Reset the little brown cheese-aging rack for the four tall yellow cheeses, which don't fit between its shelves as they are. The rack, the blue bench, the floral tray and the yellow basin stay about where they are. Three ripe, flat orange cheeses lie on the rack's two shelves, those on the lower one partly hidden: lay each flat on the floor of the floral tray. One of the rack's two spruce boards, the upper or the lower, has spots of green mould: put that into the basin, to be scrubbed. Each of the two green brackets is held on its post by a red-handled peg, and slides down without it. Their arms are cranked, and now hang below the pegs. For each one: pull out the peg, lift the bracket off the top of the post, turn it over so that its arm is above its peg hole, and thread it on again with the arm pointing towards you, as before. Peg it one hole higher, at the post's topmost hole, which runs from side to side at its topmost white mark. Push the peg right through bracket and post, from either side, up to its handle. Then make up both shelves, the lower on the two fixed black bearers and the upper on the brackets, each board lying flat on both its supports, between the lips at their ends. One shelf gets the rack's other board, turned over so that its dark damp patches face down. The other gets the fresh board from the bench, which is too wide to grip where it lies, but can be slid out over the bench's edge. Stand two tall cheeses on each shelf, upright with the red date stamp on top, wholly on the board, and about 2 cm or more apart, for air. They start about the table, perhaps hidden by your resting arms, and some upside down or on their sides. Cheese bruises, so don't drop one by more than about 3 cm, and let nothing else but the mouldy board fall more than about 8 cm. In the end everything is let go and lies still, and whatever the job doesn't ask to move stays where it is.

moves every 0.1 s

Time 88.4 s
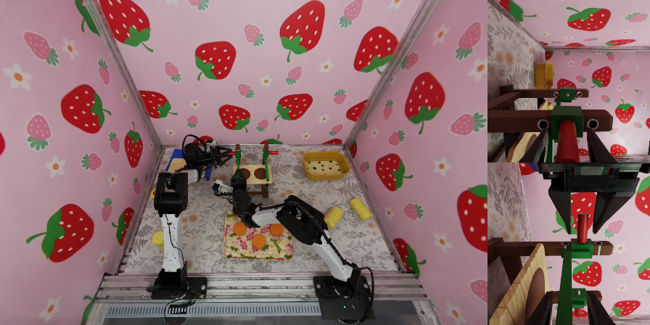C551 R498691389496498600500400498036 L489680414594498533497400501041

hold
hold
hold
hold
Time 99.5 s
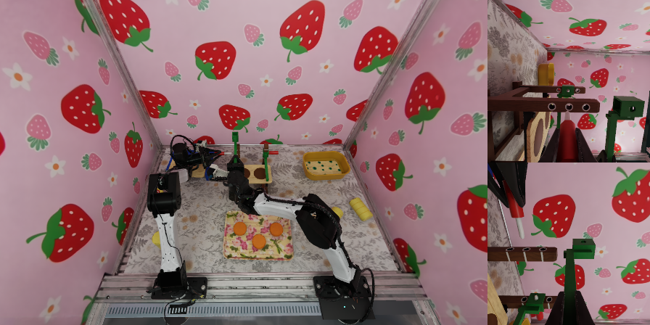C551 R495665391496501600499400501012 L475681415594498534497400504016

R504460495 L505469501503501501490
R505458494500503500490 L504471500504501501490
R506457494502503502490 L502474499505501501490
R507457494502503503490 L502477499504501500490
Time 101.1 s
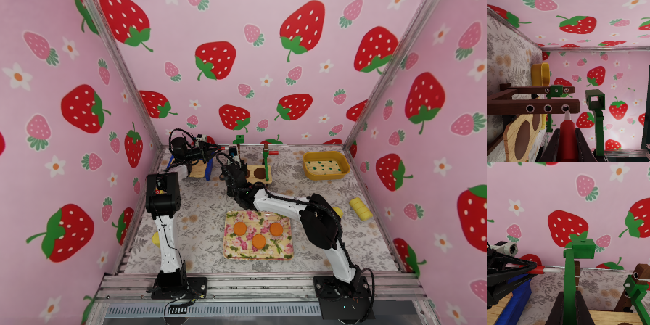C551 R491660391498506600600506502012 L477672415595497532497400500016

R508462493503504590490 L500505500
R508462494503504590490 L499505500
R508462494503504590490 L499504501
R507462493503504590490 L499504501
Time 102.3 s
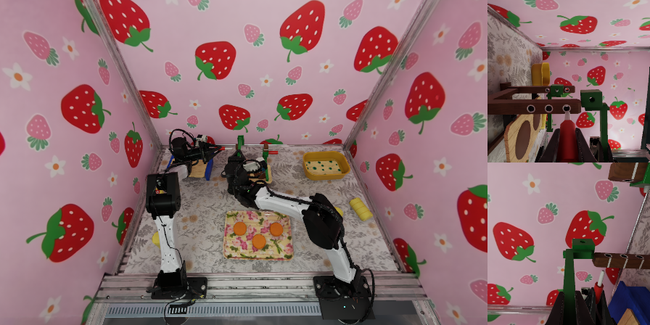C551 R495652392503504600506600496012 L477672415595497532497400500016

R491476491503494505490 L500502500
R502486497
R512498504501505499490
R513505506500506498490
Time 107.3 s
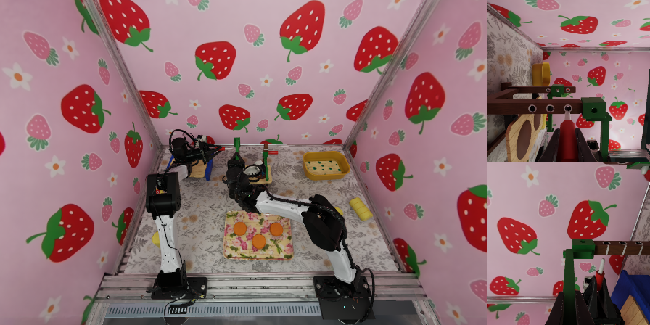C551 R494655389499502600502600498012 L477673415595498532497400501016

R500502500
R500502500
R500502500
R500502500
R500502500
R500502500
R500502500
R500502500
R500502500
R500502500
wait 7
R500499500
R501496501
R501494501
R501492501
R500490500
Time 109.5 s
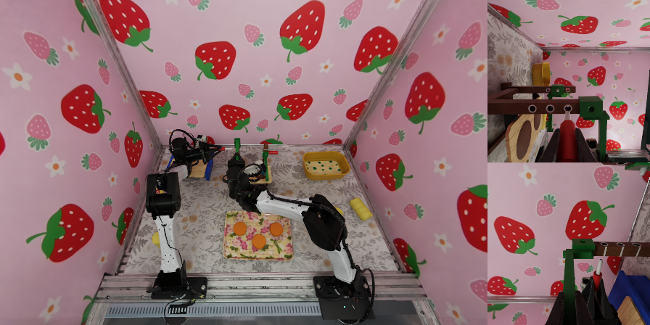C551 R494656390499503600504600497012 L477673415595498532497400501016

R500490499
R500491499
R501491499502502502490
R502492499502502502490
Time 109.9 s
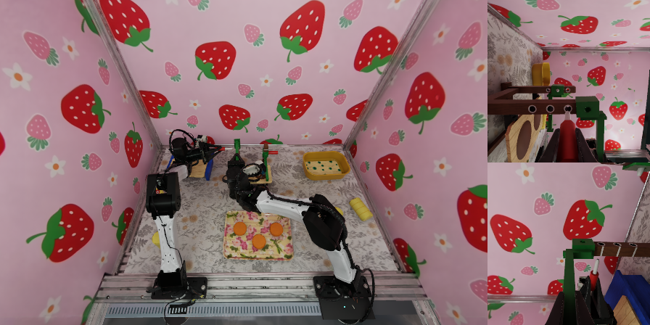C551 R494657390498505600505600495012 L477673415595498532497400501016

R502493500502502503490
R502493500503502503490
R502492499503502504490
R502491499503502504490
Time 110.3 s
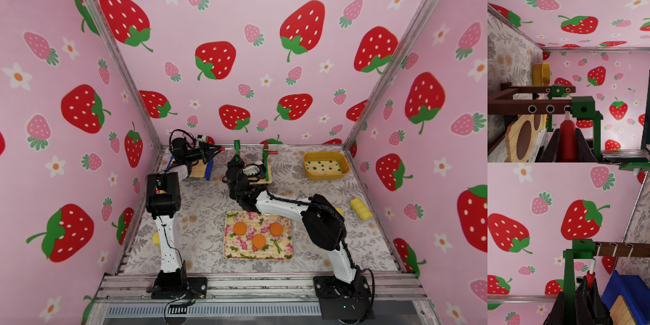C551 R494658390498506600507600495012 L477673415595498532497400501016

R502492499503502504490
R503492500503502504490
R503492500503502504490
R502492499503502504490
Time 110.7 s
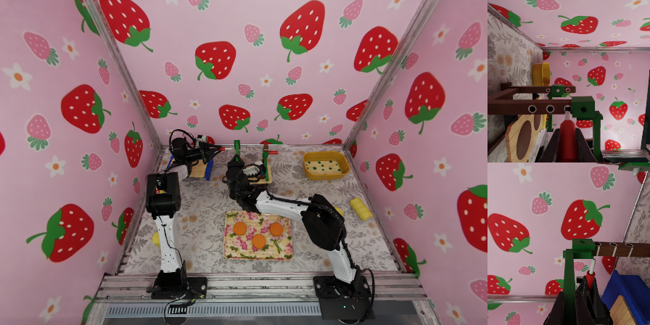C551 R494658390498505600506600495012 L477673415595498532497400501016

R502492499503502504490
R502492499503502504490
R503492500503502503490
R503491500503502503490
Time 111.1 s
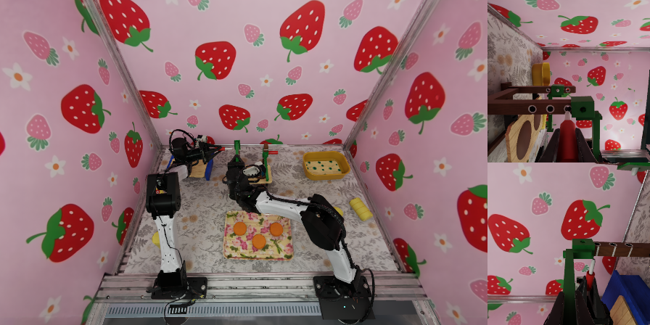C551 R494659390498505600506600495012 L477673415595498532497400501016

R502491500503502503490
R502491500502501503490
R502491500502501502490
R502491500
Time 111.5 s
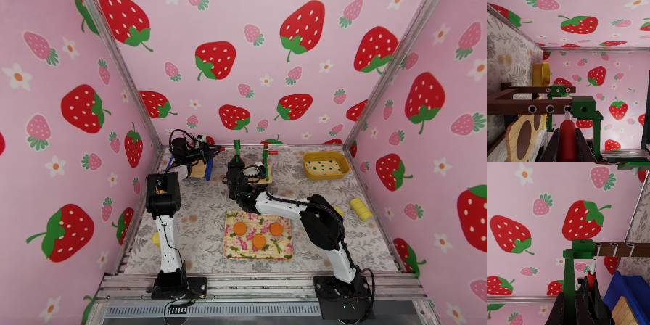C551 R494658390499504600504600496012 L477673415595498532497400501016

R501492499
R501493499
R501494500
R501494500
R501495500
R501495499
R501495500
R501495500
R501495500
R501495499
R501495499
R501495500
R501495500
R501495499
R501495499
R501496500
R501499500 L501500500
R500502499 L503500499
R500503499 L504500499
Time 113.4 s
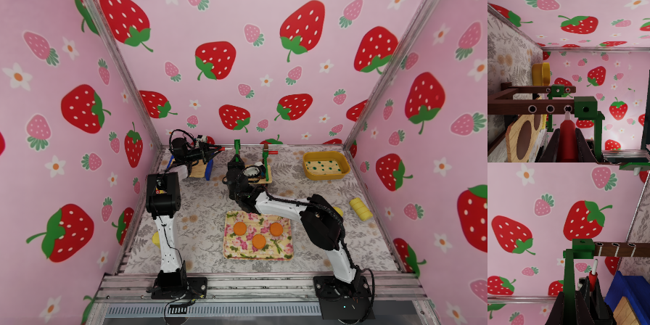C551 R494658390499503600504600497012 L477673415595498532497400501016

R500506500 L505500499
R501510500 L505499499
R500511500 L504498499
R500516500 L503498499
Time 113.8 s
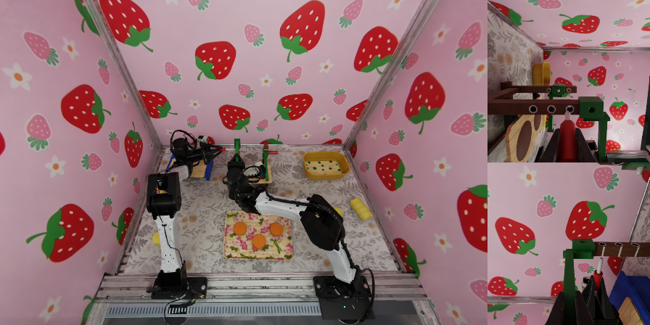C551 R494657390500502600502600498012 L478674414595498532497400502016

R500520500 L502497500
R500522500 L502497500
R499524500 L502496500
R499527501498500497490 L502497500
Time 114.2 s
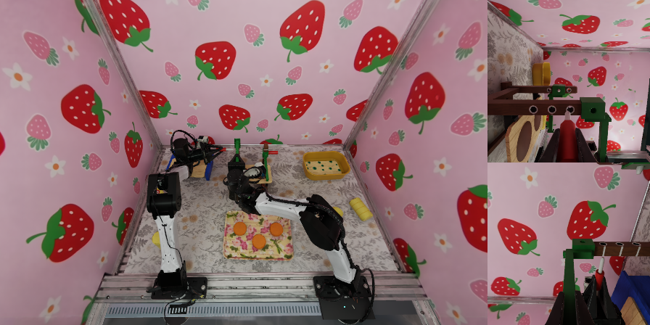C551 R495657389500500600501600500012 L478674414595498532497400502016

R499528501498500497490 L501497499
R499531501497500497490 L500497499
R499533501497500497490 L499497500
R498533501497500496490 L499497500
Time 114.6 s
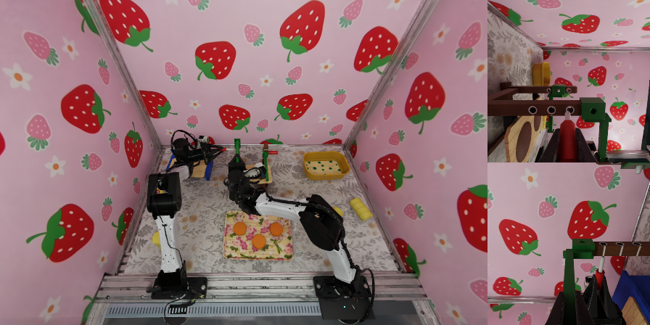C551 R495657389500500600499600500012 L478674414595498532497400501016

R498533501497500496490 L500497500
R498532502496500496490 L499497500
R498532502496500495490 L500498500
R498532502496500495490 L500498500
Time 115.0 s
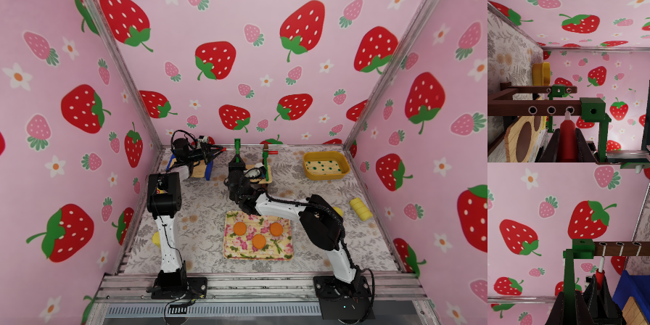C551 R495657389499499600499600501012 L478674414595498532497400501016

R498532502496500495490 L500498500
R498532502496500495490 L499498500
R498529502496500495490 L500498500
R499520501497500496490 L500498500
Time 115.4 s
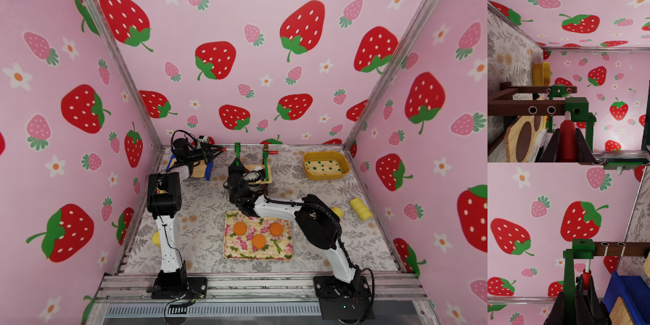C551 R494664389500502600502600498012 L478674414595498532497400501016

R499507501 L500498500
L500498500
R500498500 L500498500
R500498500 L499498500
R500498500 L500498500
R500498500 L500498500
R500498500 L500498500
R500498500 L500498500
R500498500 L500498500
R500498500
R500498500
L500498500
R500498500
R500498500
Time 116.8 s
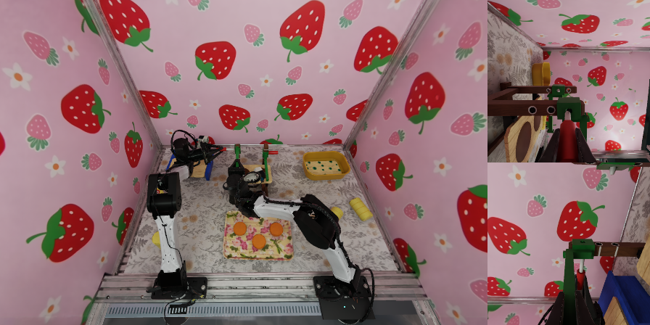C551 R494666389500503600503600497012 L478673414595498532497400501016

R500498500
R500498500
R500498500
R500498500
R500498500
R500498500
R500498500 L502500500
R500498500 L504500500
R500498500 L506500500
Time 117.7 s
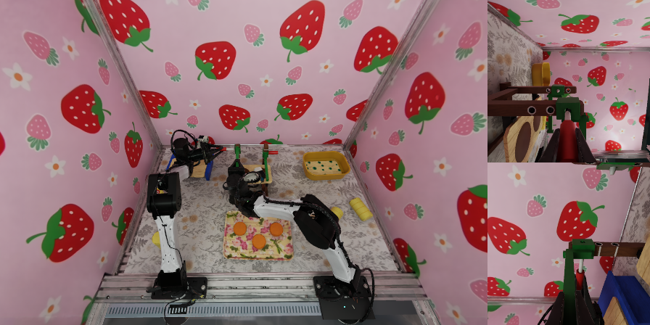C551 R494666390500503600503600497012 L478673414595498532497400501016

R500498500 L507500499
R500498500 L507500499
R500498500 L507500499
L506500499
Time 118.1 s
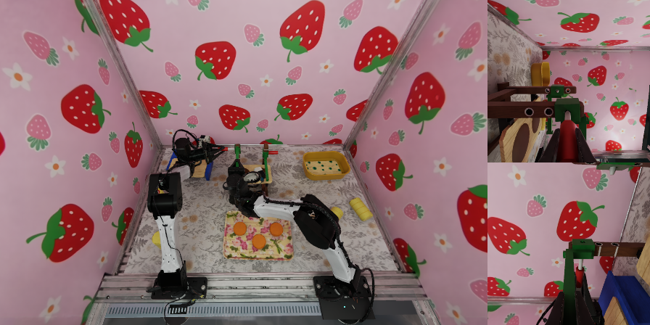C551 R494666390500503600503600497012 L480673414595498532497400501016

L506501500
L504501499
L504501499
L504501499
L504501499
L504501499
L503501499
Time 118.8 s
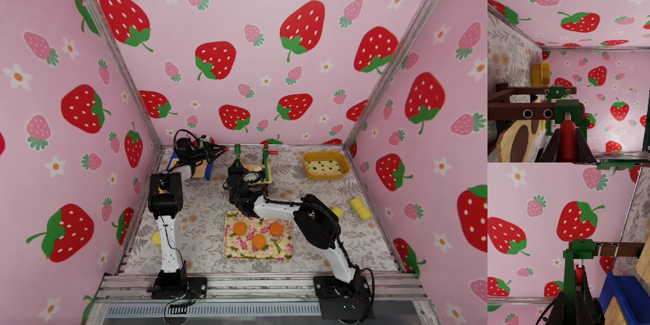C551 R494665390500503600503600497012 L482673414595498532497400501016

hold
hold
hold
R500499500500500500540
R500498500500500500540
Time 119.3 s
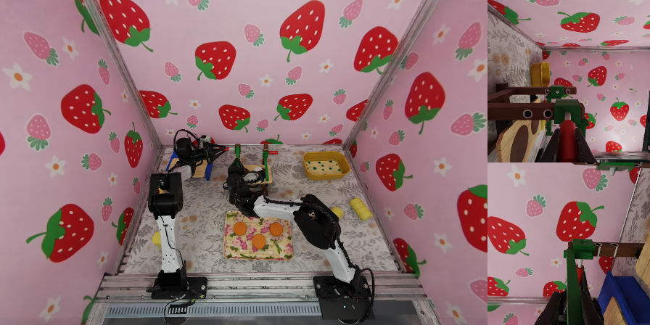C551 R494666390500504600505600496036 L482673414595498532497400501016

R500498500501500501529
R499498500
R499498500501499503500
R499498500501499503500
R499498500501499503500
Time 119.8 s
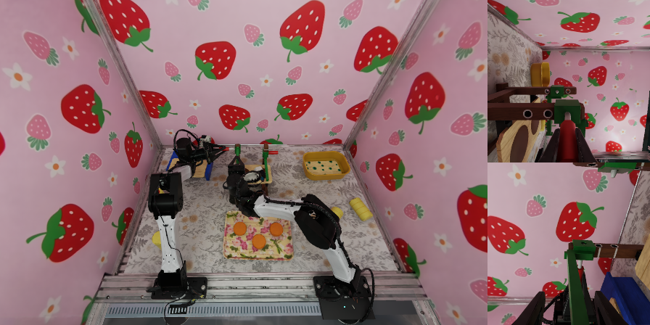C551 R495665390500503600505600497051 L482673414595498532497400501016

hold
hold
L503500500
R499502500 L506500500
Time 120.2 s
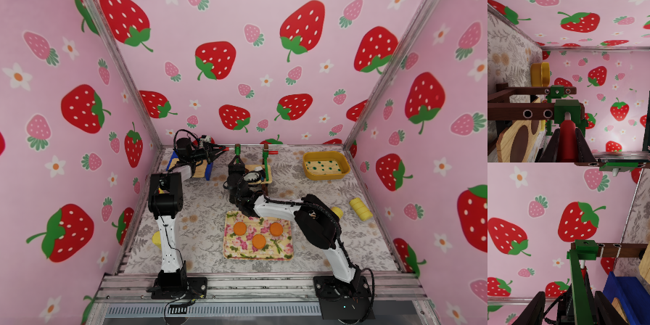C551 R495665390500502600503600498051 L482673414595498532497400501016

R499502500 L507501500
R499502499 L510501499
R500503500 L512500499
R500502499 L511501499
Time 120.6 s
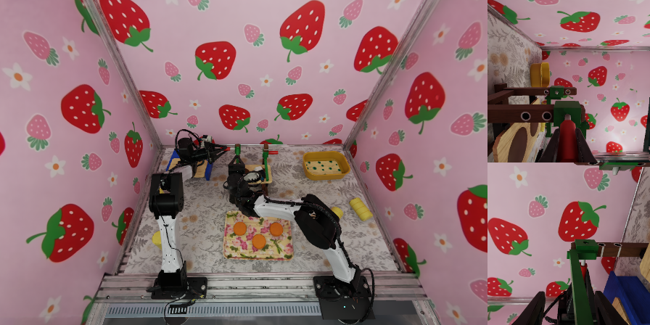C551 R494664390500502600502600498051 L484673414595498532497400500016

R500503499 L510501500
R500503499 L507501500
R500503499 L505501500
R500502500 L507500500
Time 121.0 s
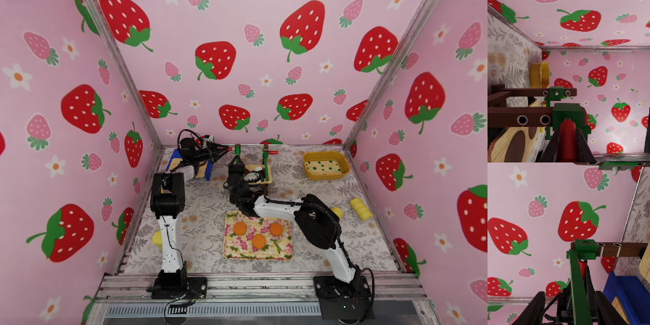C551 R495665390500503600502600498051 L486673414595498533497400500016

L509500500
L508501500
L507500500
L507501500
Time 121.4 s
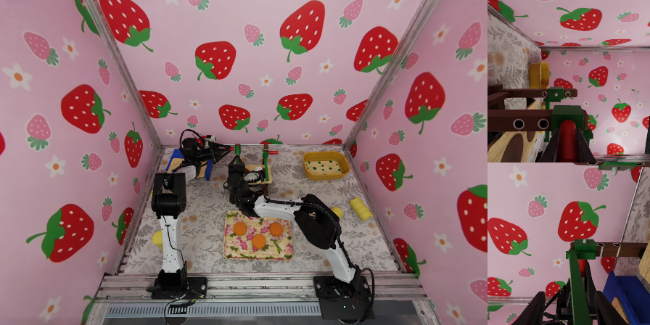C551 R495665390500503600503600497051 L488673414595498533497400500016

L505501500
L503500500
L502500500
L502500500
L503500500
L503500500
L502500500
L502500500
L502500500
L502500500
L502500500
hold
L502500500
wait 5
R500500500500501500538 L501500500500500500540
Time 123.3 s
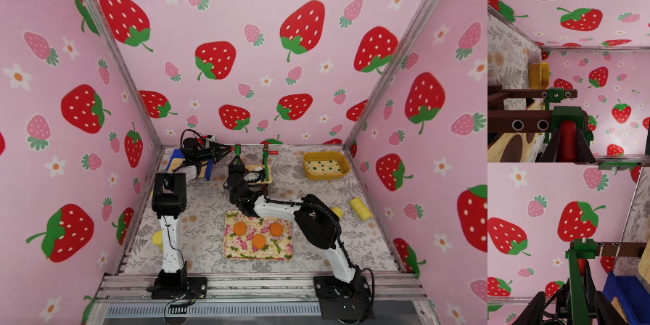C551 R495665390500503600503600497061 L489673415594498533497400501021

R500500500500501500538 L501500500500500500540
R500500500500500500520 L500500500501500500540
L492500503501498500513
L488500504501497500506
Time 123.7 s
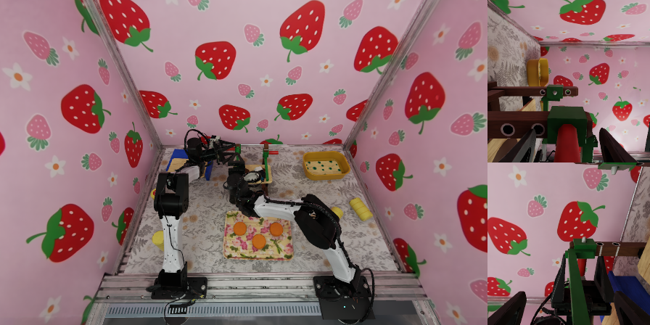C551 R495665390500503600503600497090 L493673413595498530498400501066

L487500504
L488500504
L490500503
L495500501
